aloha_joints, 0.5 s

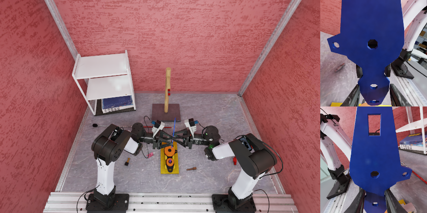R joints 24 103 30 73 -59 24, 278 -22 170, 12 99 0, 91 -11 -39, 33. L joints -26 115 39 78 72 -23, 269 -2 142, -13 -99 1, -92 12 38, 45. Camera -116 57 901, 63 0 -77, 1 -100 1
[-0.451, 2.014, 0.674, 1.362, 1.254, -0.401, 0.49, 0.423, 1.790, 0.526, 1.276, -1.032, 0.419, 0.36]

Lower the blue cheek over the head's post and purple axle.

[-0.451, 2.017, 0.670, 1.352, 1.253, -0.404, 0.65, 0.421, 1.793, 0.531, 1.274, -1.034, 0.419, 0.21]
